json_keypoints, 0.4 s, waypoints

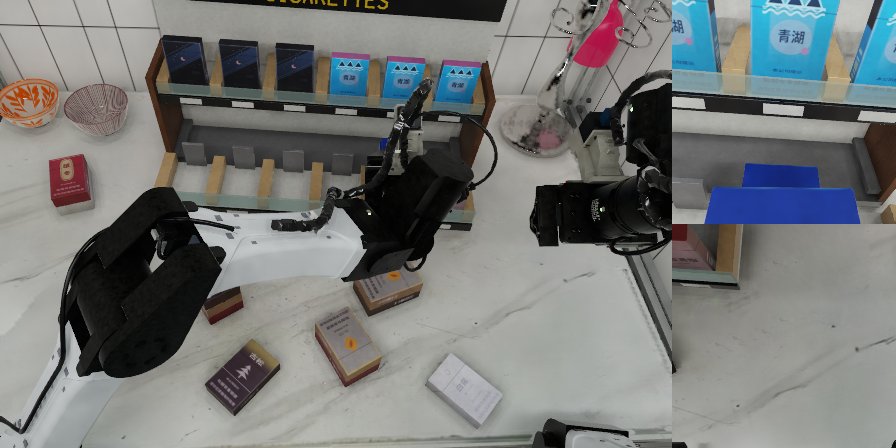R 264 -330 221, 50 -1 -87, -1 -100 0, 84. L 407 -143 188, 96 -11 -27, -9 -99 9, 49. Camera -120 3 742, 59 -7 -80, -5 -100 5
{"right": {"points": [204.3, -329.4, 325.0, 264.6, -278.3, 220.9, 263.7, -381.9, 221.1]}, "left": {"points": [292.3, -129.3, 220.1, 403.9, -177.0, 190.9, 410.2, -108.5, 184.5]}}

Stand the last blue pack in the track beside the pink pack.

{"right": {"points": [204.6, -328.5, 324.2, 265.1, -277.2, 220.1, 264.4, -381.4, 220.6]}, "left": {"points": [290.4, -128.9, 204.3, 402.3, -172.0, 174.4, 407.8, -113.2, 169.0]}}
